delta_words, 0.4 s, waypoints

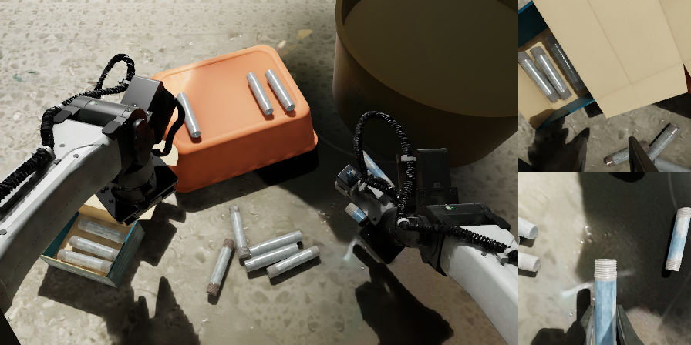R 200 644 283, -14 90 41, 72 -20 67, 20. L -179 591 294, -14 98 13, 73 1 69, 39. Camera 720, 1 86 51, 100 -1 0

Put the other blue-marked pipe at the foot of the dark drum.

R right 139 up 7 away 81 tipaway 7 ccw 17 tipright 4 close 20 L right 137 down 41 away 15 cw 28
